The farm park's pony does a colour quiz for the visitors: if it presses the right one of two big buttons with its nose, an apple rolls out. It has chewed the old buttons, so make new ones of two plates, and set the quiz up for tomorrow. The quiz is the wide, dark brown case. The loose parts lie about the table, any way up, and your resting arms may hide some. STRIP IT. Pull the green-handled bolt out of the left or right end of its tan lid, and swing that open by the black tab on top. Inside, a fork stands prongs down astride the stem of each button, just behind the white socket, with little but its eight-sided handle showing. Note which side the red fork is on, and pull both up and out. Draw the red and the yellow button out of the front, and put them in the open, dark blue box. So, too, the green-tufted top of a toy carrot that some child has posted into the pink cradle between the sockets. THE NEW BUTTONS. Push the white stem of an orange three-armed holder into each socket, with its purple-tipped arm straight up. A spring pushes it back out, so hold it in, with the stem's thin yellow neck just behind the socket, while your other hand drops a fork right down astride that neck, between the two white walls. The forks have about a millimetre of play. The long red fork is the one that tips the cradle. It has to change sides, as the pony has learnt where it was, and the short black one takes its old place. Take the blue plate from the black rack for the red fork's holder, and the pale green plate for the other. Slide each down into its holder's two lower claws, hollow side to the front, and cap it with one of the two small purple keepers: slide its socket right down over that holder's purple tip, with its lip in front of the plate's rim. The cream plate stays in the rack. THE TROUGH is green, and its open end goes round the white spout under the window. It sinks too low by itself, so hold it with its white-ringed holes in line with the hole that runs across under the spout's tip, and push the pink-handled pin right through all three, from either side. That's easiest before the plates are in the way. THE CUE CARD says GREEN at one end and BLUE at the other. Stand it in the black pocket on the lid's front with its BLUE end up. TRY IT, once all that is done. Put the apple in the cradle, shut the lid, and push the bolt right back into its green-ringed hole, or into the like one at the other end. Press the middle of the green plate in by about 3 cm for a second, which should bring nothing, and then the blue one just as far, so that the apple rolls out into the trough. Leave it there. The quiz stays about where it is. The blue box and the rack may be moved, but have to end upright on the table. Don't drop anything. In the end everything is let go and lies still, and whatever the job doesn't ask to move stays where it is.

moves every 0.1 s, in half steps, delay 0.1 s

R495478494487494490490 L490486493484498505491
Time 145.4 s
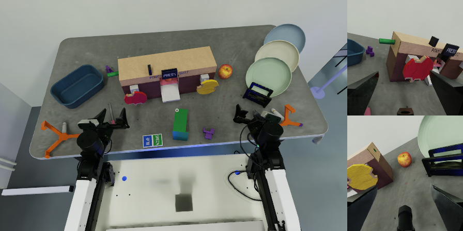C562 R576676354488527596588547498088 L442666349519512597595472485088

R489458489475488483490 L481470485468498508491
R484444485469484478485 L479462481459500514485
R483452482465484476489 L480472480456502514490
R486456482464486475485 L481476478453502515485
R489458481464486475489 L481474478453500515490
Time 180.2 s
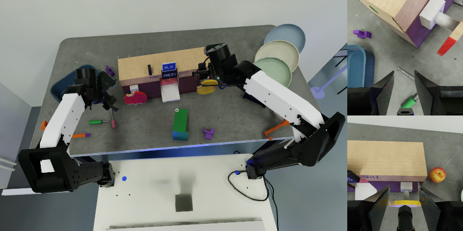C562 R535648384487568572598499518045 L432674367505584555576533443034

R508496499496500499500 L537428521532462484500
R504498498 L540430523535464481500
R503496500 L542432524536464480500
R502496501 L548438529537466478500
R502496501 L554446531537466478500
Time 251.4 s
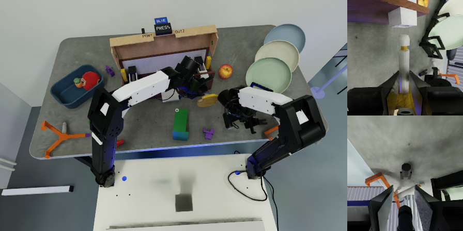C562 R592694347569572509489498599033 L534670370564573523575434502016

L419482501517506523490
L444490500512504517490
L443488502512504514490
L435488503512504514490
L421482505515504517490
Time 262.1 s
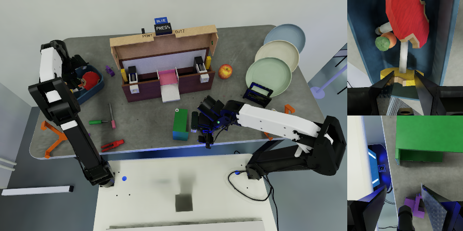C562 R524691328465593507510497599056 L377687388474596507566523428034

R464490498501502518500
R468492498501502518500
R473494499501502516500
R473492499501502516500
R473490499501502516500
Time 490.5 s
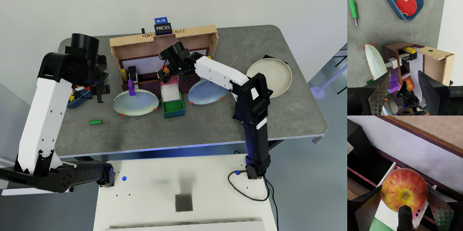C562 R491676402459577549576499565069 L441632361496580559494440580048

R503506502
R506508499
R507506498
R505506496
R505506496498500496516
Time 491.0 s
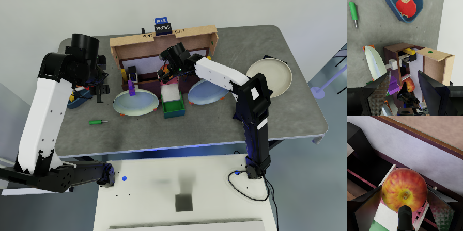C562 R490676403458576550576499565069 L440632361495580559494440580048

R507506498498500496516
R507506498498500496513
R502490501
R498484506
R499484504
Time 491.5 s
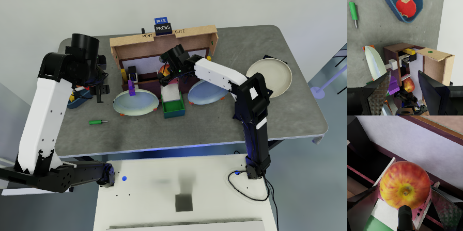C562 R491680401461579548576499565082 L440632361495580559494440580048

R499486504
R498490503
R499494502
hold
hold
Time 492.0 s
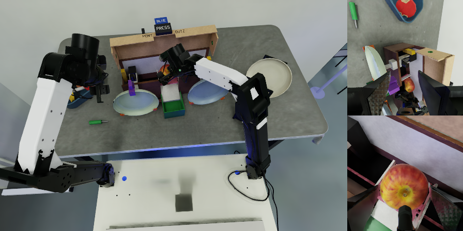C562 R491678402460578549576498565082 L440632361495580559494440580048

hold
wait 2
R500470500 L496506499499510504500
R500440500 L492512501500520507500
R501424498 L493514500500526507500
R506450495 L499508502501522506500
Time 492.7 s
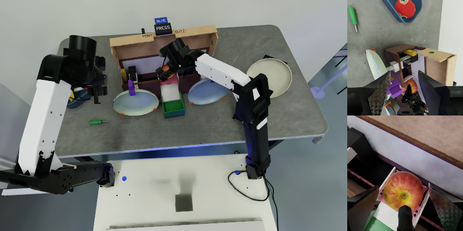C562 R491668403459576550576498565082 L438635361497580559503441581048

R507456490503508502500 L499510502501524506500
R506446489509518504500 L494516501501530508500
R502440491512520507500 L494514501501530508500
R501434488514522511500 L494514501501534508500
R507432488517526513500 L493516502503538510500
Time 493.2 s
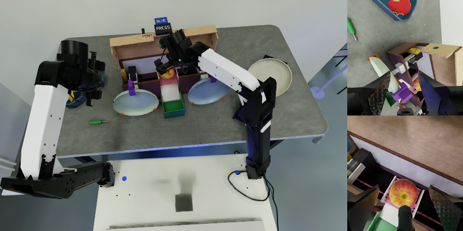C562 R491655401462571560582497557082 L436638361503581559523442578048

R507446490516522512500 L497514500502530507500
R504442491517522511500 L499512502504530508500
R507438490517526511500 L494514501503534510500
R509444492516524509500 L494512501504530508500
R506438499517522511500 L493516502504536508500
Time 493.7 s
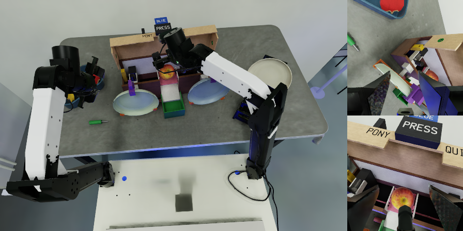C562 R492640398468558575591496541082 L434643360510581558544444570048

R504436505517524511500 L492520501504540511500
R501440511517526511500 L490524503505546514500
R499452512514522508500 L490524503506548515500
R499472514509520504500 L489524501506548515500
R499478514508518503500 L490524500506548512500
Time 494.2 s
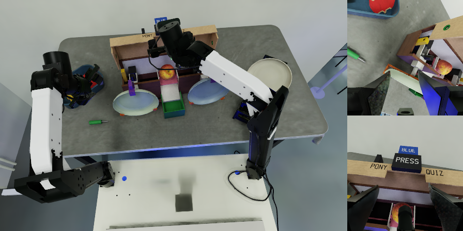C562 R493625400478544587597498525082 L430649359519582554569449552048

R499486512506514502500 L490526500506548512500
R500494510504510501500 L490528500506548512500
R500498507502508501500 L490528497507548513500
R498498506502506501500 L490526497507548510500
R498504503 L490526497507548510500
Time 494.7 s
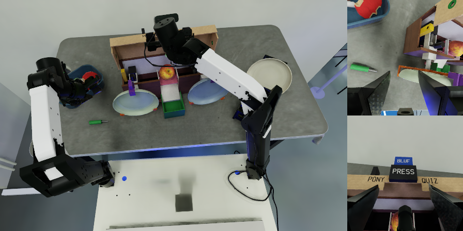C562 R492621403484540590598499518082 L426657358528583548587457523048

R499508502 L490528497507548510500
R499508502 L490528497508548509500
R499508502 L490528497508548509500
R499508502 L490528497508548509500
R499508502 L491528496508548509500
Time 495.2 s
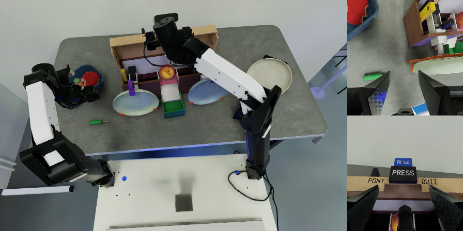C562 R492621403484540590598499518082 L421665356534585540594467490048

R500508500 L489528494510548507500
R500504500 L489528494508548506500
L491528496508548506500
L491526496509546504500
L488524496511546506500
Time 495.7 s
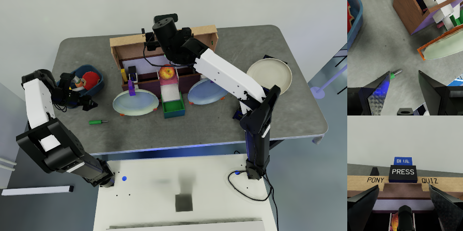C562 R492622403485540590598499517082 L416673354539587529586476456048

L486526495510546507500
L485526496510546507500
L484528495508546506500
L482528494508546506500
L483528492508546506500
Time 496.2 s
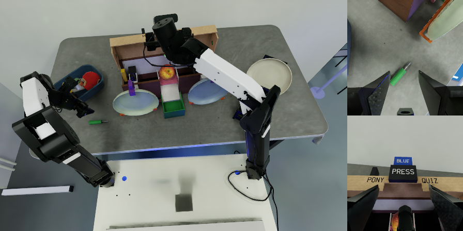C562 R492622403485540590598499517082 L410681352541589520567485427048

L483526492508544506500
L483526492506544505500
L485526493506544505500
L488526493506542505500
L494516495504528501500
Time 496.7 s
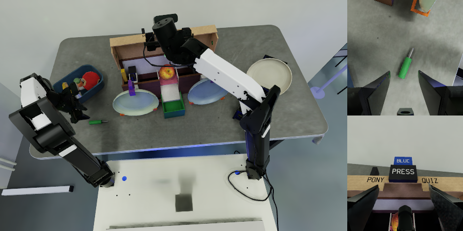C562 R492622403485540590598499517082 L405688350539592509539493408048

L495514496504524501500
L497514498504524501500
L497514498503524500500
L500510497502518497500
L501508498502516497500
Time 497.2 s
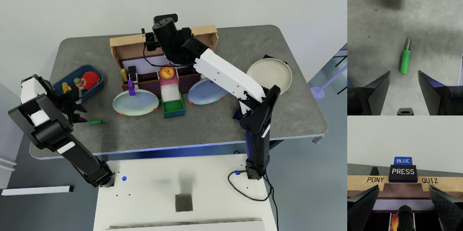C562 R492622403485540590598499517082 L402692349537593505521497402048

L501508498504518498500
L498510499503520500500
L498512499503520500500
L503508500500512497500
L507502500501506496500
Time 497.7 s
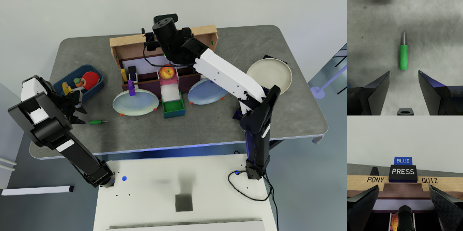C562 R492622403485540590598499517082 L400694348534594501507499400048

L510498500499500494500
L510498500499500494500
L510498500499498494500
L510498500500498493500
L510498500500498493500
L508498499
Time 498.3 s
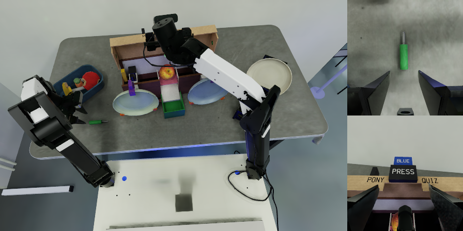C562 R492622403485540590598499517082 L400694348535594501506499400048

L506498499
hold
hold
hold
hold
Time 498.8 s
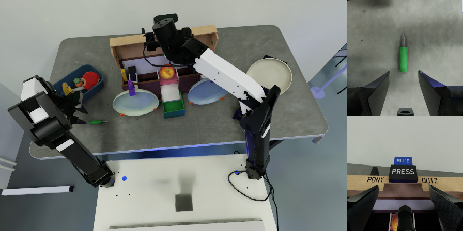C562 R492622403485540590598499517082 L401694348536593502506499400048

R494510521
R491516538
R490520543
R493514532
R492506524
R491504521
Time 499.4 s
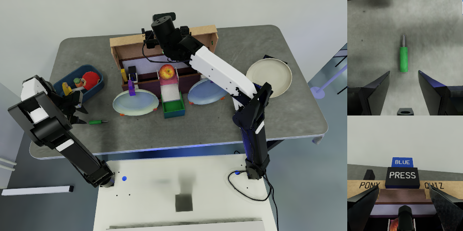C562 R491626410486541590599499516082 L401694348536593502506499400048

R493506520
R495508519
R495506516
R495504516
R495506516
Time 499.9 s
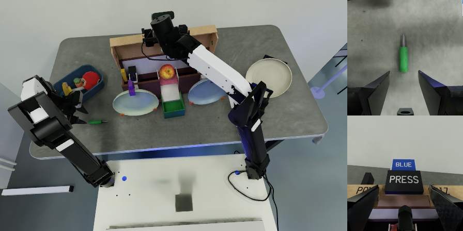C562 R490627414485541590599499517082 L401694348536593502506499400048

R496506512
R497502508
R496500505
R498498503500498500495
R499502502500498500495
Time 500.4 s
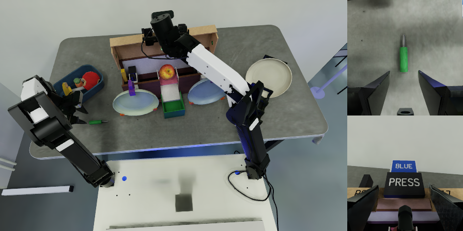C562 R489628415485540590599499517081 L401694348537593502506499400048

R499502502500498500492
R499502502500498500492
R500496500500500500492
R498496499500500500492
R500500500500500500492
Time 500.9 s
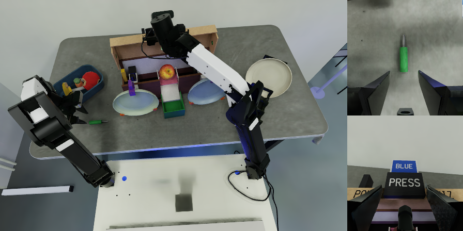C562 R489627416484540590599500517068 L401694348537593502506499400048

R500506500500500497492
R498504499498500499492
R498504499498500499495
R500504500498500499495
R500504500500500500506
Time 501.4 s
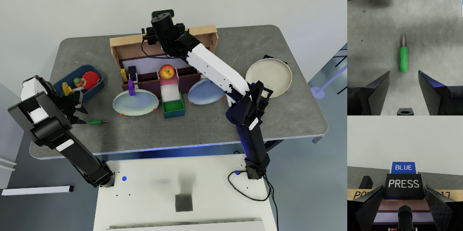C562 R489627416485540590599499517066 L401694348537593502506499400048

R500504500
hold
hold
hold
hold
R503512472497500498500
